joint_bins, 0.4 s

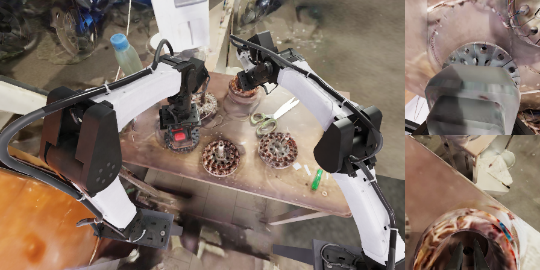R joints 32 155 148 -49 -1 0, 543 39 57, 45 32 -83, 55 -83 -2, 11. L joints -19 106 79 -69 -7 -38, 306 228 83, -4 16 -99, 32 -93 -16, 74. Camera 20 70 647, 43 13 -89, 16 -98 -6

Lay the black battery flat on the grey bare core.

128 129 130 127 128 128 0 126 132 116 142 128 126 92
